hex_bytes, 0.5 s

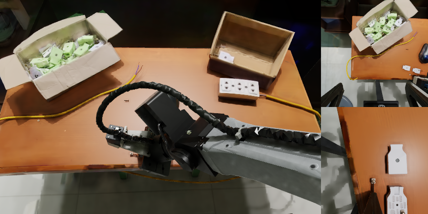R -35 537 146, -48 87 9, 19 0 98, 0. L -279 250 211, -1 89 45, 100 -1 5, 93. Camera 553, 2 89 46, 100 -2 0

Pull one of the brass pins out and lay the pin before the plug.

8008008007FC8057FFFFF800800800800800800000
